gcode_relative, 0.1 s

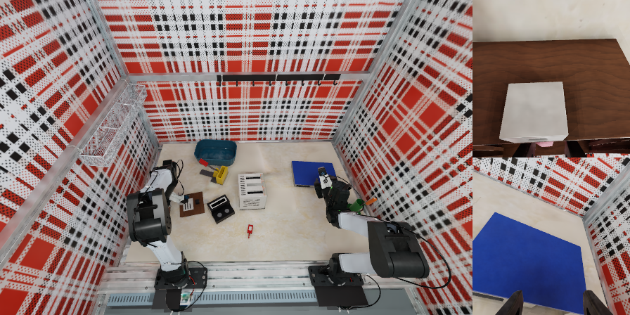R 378 -335 129, 94 -14 -32, 2 -89 45, 51. L 284 444 82, -8 51 -86, -99 -12 2, 24. Camera -138 87 896, 65 -1 -76, -1 -100 0

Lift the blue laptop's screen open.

T1 G91 G1 X0.5 Y-5.4 Z-0.1 A-6.6 B1.5 C3.0 S49.7
T2 G91 G1 X1.8 Y0.3 Z5.6 A0.0 B-0.5 C0.0 S22.6
